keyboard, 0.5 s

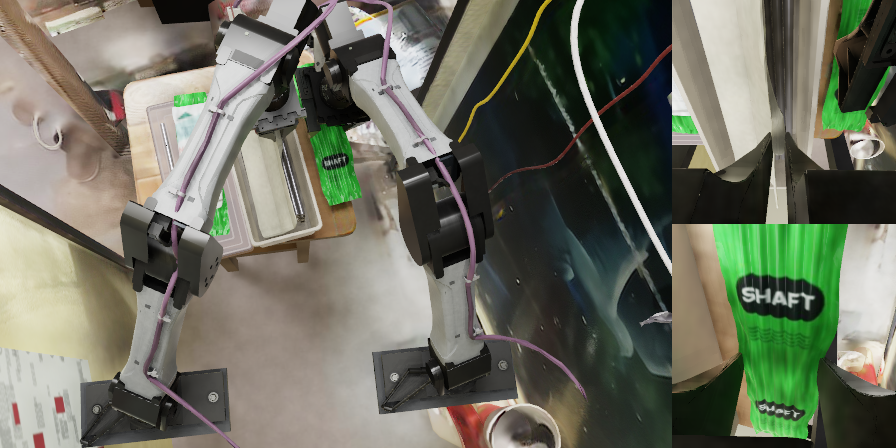R 37 997 368, -23 96 12, 95 20 26, 55. L -41 893 321, -2 99 12, 97 -2 26, 8. Camera 1028, 5 98 20, 100 -5 0

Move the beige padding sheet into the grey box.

R> d1 w1 x41 L> d1 f15 s1 x8
